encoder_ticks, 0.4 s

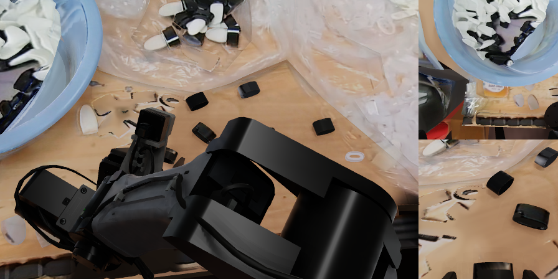R joints 56 122 64 -20 59 76, 322 5 15, 77 -38 -52, -44 -90 1, 52. L joints 13 77 98 -85 6 11, 274 282 310, 44 2 -90, 3 -100 -1, 92. Camera 2 3 699, 45 -9 -89, -11 -99 4
2691,3432,2780,1822,2717,2910,52,2199,2929,3168,1084,2112,2172,92

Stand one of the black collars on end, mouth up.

2689,3432,2777,1822,2716,2904,51,2199,2929,3168,1084,2112,2172,92
